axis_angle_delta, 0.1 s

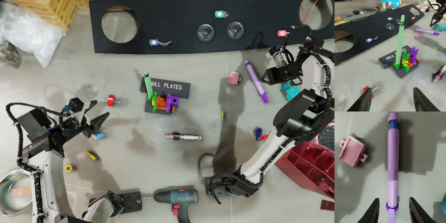R 412 -481 78, 26 17 -95, 15 -98 -14, 42. L 323 211 224, 58 -74 -34, -79 -62 0, 59. Camera 87 17 829, 30 -5 -95, -15 -99 0

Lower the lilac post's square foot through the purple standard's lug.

right position: -0.6 -0.2 -1.0; rotation: -0.06 0.95 -0.32 2.8; gripper: 4.2
left position: 0.0 0.0 0.0; rotation: 0.56 -0.82 0.15 0.1; gripper: 6.0
